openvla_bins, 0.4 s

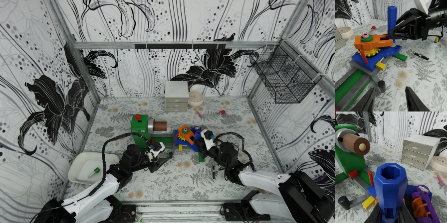R 152 145 831, -61 -45 65, 78 -48 40, 24. L -16 210 780, 82 -11 56, 48 67 -57, 43. Camera 884, 0 -64 -77

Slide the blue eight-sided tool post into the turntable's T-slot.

129 129 128 129 128 128 23 128 128 128 128 128 128 117
